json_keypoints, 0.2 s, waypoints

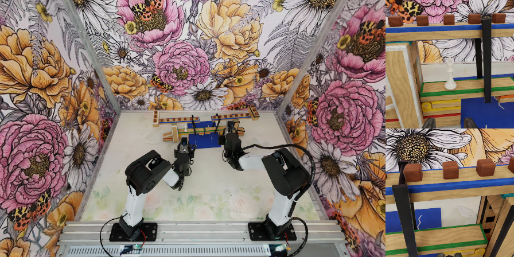R 475 -141 132, 98 1 -21, 1 -100 -1, 9. L 412 87 116, 100 -1 -3, -1 -100 -1, 24. Camera -124 54 866, 64 -1 -77, -1 -100 1
{"right": {"points": [357.6, -141.7, 158.0, 474.8, -125.9, 132.5, 474.9, -155.4, 132.2]}, "left": {"points": [292.2, 88.8, 118.8, 411.8, 65.4, 115.5, 412.4, 109.1, 116.1]}}

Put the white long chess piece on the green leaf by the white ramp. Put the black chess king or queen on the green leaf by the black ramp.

{"right": {"points": [361.1, -143.3, 152.4, 478.4, -132.7, 127.4, 478.5, -152.7, 127.4]}, "left": {"points": [292.2, 88.9, 119.2, 411.9, 65.4, 115.5, 412.5, 109.2, 116.2]}}
